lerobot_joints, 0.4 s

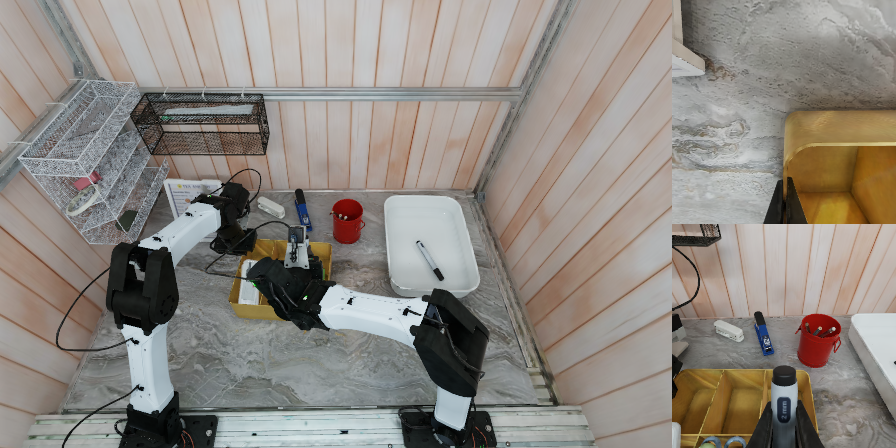R joints 62 102 75 -11 62 33, 341 9 217, 95 -10 -31, -10 -100 2, 16. L joints -14 120 99 -57 -1 -9, 439 199 73, 19 -3 -98, -9 -100 1, 3. Camera -124 -59 878, 64 -1 -77, -1 -100 0
{"right_j1.pos": 61.7, "right_j2.pos": 102.4, "right_j3.pos": 74.6, "right_j4.pos": -11.0, "right_j5.pos": 62.1, "right_j6.pos": 33.4, "right_grip.pos": 17, "left_j1.pos": -13.9, "left_j2.pos": 120.5, "left_j3.pos": 99.2, "left_j4.pos": -57.3, "left_j5.pos": -0.9, "left_j6.pos": -9.2, "left_grip.pos": 3}

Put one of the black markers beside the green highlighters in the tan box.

{"right_j1.pos": 61.8, "right_j2.pos": 102.9, "right_j3.pos": 71.1, "right_j4.pos": -5.8, "right_j5.pos": 62.1, "right_j6.pos": 34.2, "right_grip.pos": 0, "left_j1.pos": -14.0, "left_j2.pos": 120.5, "left_j3.pos": 98.5, "left_j4.pos": -58.0, "left_j5.pos": -1.4, "left_j6.pos": -8.7, "left_grip.pos": 0}
